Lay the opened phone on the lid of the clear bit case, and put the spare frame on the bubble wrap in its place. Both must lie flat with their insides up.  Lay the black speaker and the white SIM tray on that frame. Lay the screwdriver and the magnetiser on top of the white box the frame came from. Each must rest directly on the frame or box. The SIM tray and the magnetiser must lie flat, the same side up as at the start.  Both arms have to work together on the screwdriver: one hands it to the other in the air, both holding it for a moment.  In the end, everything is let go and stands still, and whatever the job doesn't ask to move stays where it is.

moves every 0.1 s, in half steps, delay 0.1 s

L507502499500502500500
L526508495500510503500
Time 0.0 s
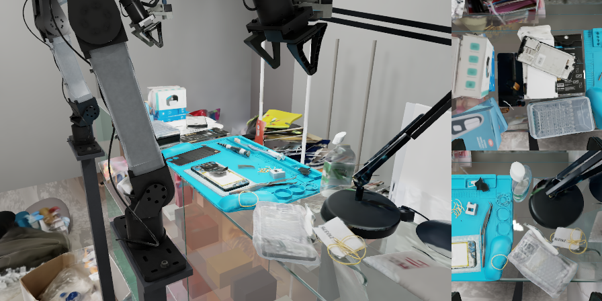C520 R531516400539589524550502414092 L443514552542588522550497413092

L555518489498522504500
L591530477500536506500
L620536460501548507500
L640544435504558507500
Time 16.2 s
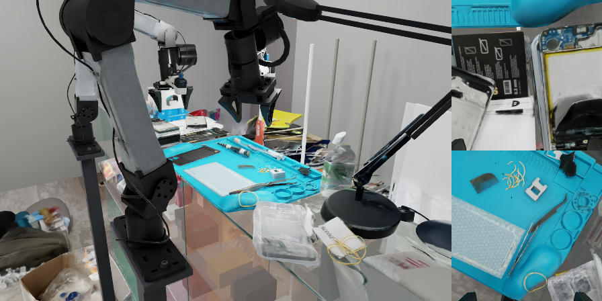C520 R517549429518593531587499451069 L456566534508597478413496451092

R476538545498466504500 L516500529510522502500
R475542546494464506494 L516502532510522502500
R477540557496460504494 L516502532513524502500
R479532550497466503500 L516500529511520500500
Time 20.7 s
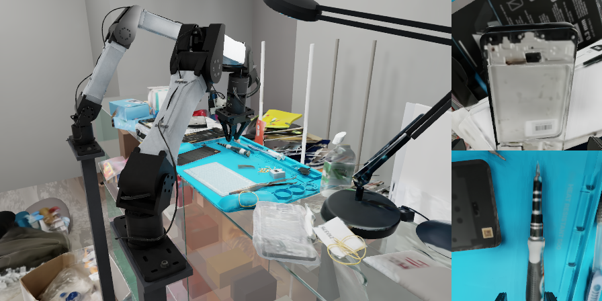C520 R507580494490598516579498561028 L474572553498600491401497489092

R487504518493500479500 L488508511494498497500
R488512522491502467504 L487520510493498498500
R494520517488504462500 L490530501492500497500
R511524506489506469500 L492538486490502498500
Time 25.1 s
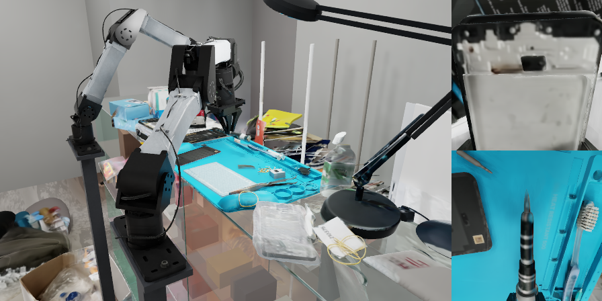C520 R505575499510599507578488562014 L472582554500599487401498488074

R533466474511526512490 L511484509
R530452480519536515490 L520470512
R519440488524540516490 L525444515
R509442492525540518490 L521428510
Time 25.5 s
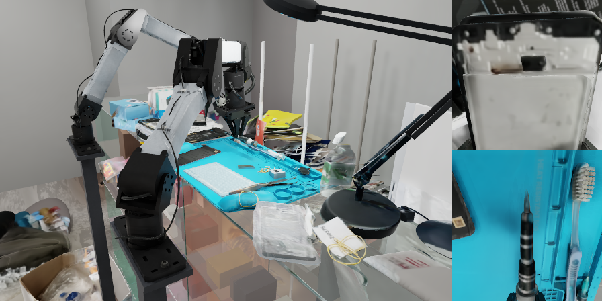C520 R512576494506600507587492549014 L473577555498599486401496488074

R500454497521534516490 L518434508
R500462494517532517490 L518452478503498494490
R502462496517532517490 L511466448
R504460496519534517490 L506464422
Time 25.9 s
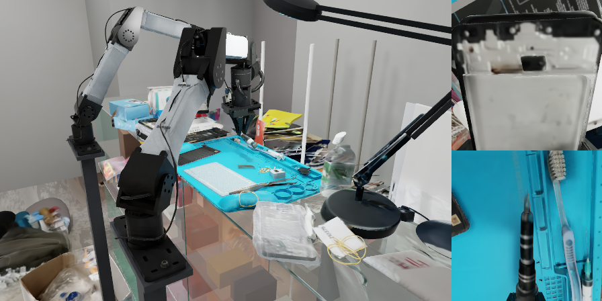C520 R514576492501599511593495536014 L475569554499599487401497488074

R506456497519534517490 L504464408500492497490
R506454497519534517490 L505464410503486494490
R504454499519532517490 L506472408503482494490
R500458500517524515490 L506480436500486494490
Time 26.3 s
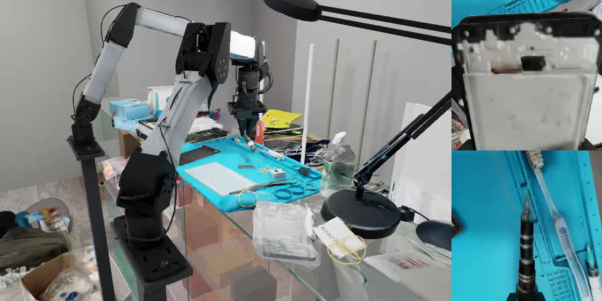C520 R516576490495598517598502518014 L477566538497599488401495486074

R499458501515524516490 L509484439500484494490
R500458503515526516490 L513486432500482494490
R504456502517530517490 L513484418502480493490
R503456503515524513490 L511482434502486493490
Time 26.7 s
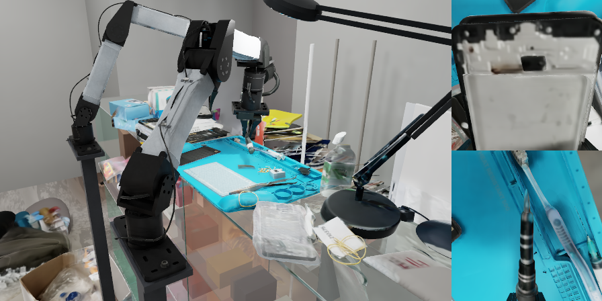C520 R518576489490597520599509507014 L479567527497599488402494480074

R504454502517524515490 L510482435502484493490
R503454503518524516490 L513484432502482493490
R503456500518528519490 L515484423502480496490
R501456501514522514490 L510484438500484494490
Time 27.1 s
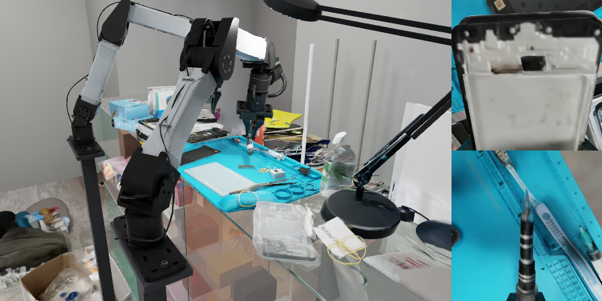C520 R519576488486596524599515497014 L481567517497599489403495476074

R501456501514522517490 L514486440500484494490
R501456504515524519490 L517488434502482493490
R504456502515528522490 L522490427502480493490
R507456499514530523490 L526494414500482494490
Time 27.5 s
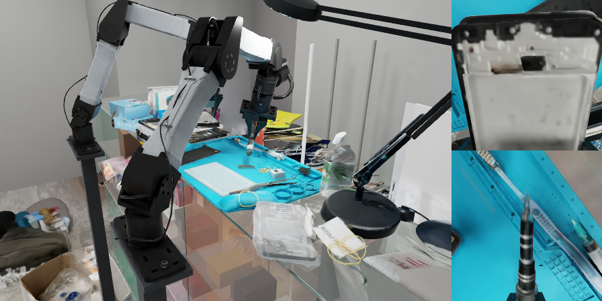C520 R521576486481594528596524484014 L482567504497600491405494469074

R506454500515532524490 L530498416500480494490
R503454503516528523490 L530504427500480494490
R503454503516530526490 L527514427500480497490
R504454502515530527490 L527514424500480497490
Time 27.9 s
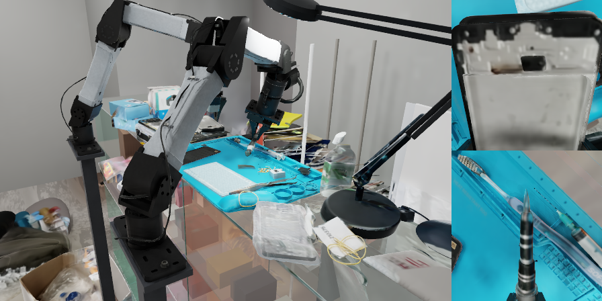C520 R524576485476591533590533472014 L485567492499600491407495464074

R503452503515526524490 L528512434500482494490
R506452503515528527490 L527512430500482494490
R506454503513530531490 L529514429502480496490
R501456504514524526490 L525512440500484497490
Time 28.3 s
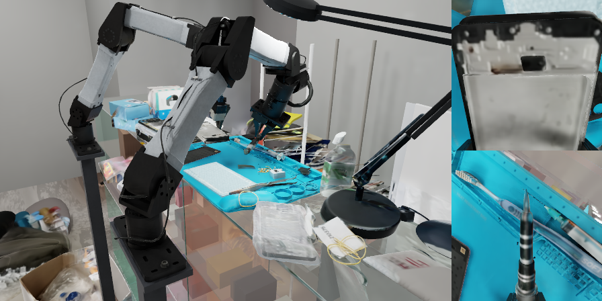C520 R526574484470587540579546459014 L488570479500600493410496457074

R504460502513526531490 L523514437500484497490
R504462502513528537490 L524516433500482497490
R506464500513530543490 L524516424500482497490
R509470497513530548490 L520520420500482497490
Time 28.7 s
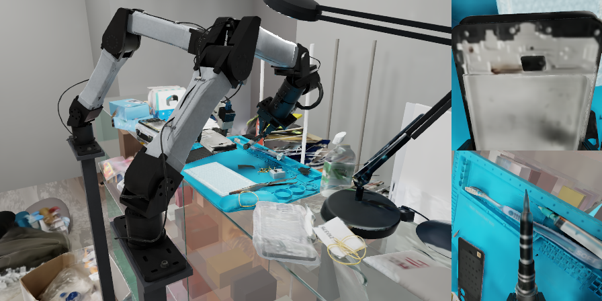C520 R529571483464580548565558451014 L492573468501600493413497451074

R506476497513524548490 L519520427500484500490
R507482499513520546490 L520518434501486499490
R508486503512512536490 L521520441500488497490
R511478509515508524490 L518520444500490497490
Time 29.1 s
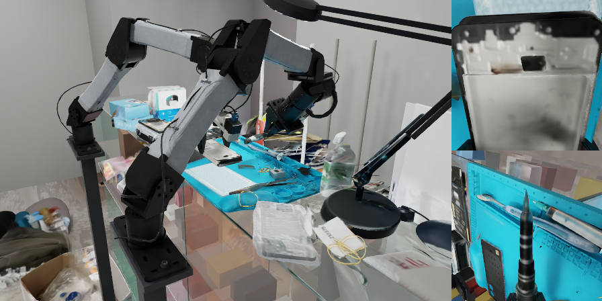C520 R531571479456572553547569446014 L494576457500600494415497447074

R507472516515504513490 L517522451500492497490
R501472516513502507490 L515522458500494497490
R500476517510500507490 L511516471
R500480514508500506490 L508516479
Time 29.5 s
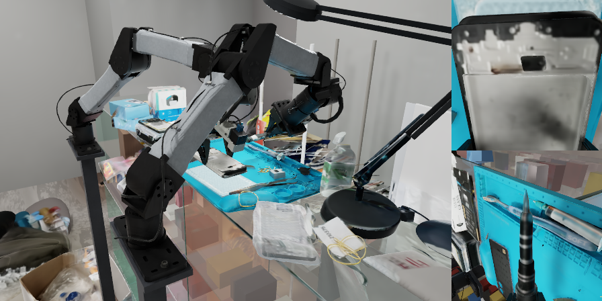C520 R532570479453568557542574447014 L496580449500600494417497444074

R501482516508500503490 L509518483
R500484514507500504490 L510518485
R498486510506500503490 L512520486
R498492507 L510518488
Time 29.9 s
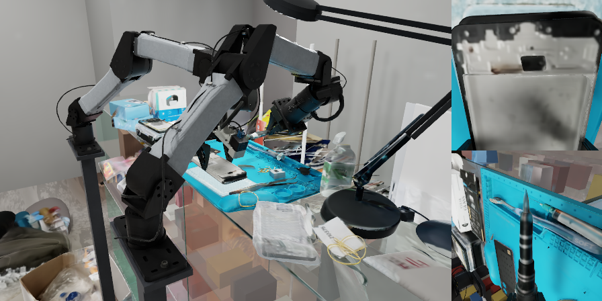C520 R533569480452566558541575448014 L496583448499600494418496443074

R497496503 L509518492
L503516494
L497520497
L497522497
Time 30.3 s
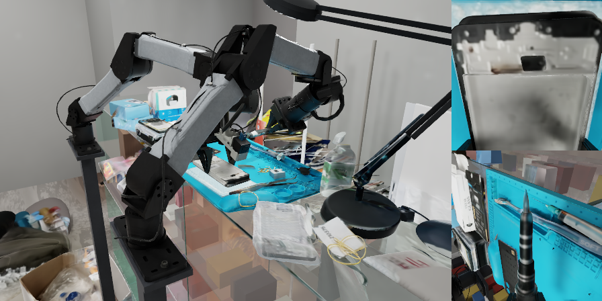C520 R532568481451565559540576449014 L497584447502600493418497443074

L497522497
L496518498
L496514498
L497514497
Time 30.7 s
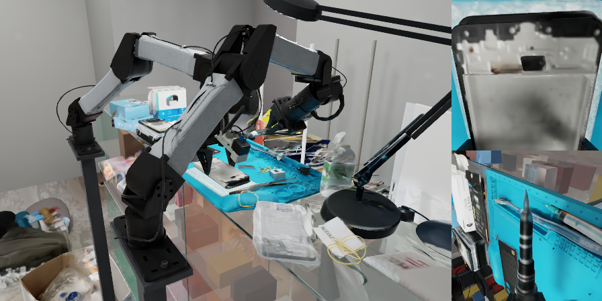C520 R532568481451565559540576449014 L497585447502600493418497443074

L497514497
L497512497
L496512498
L497508500
L499504501
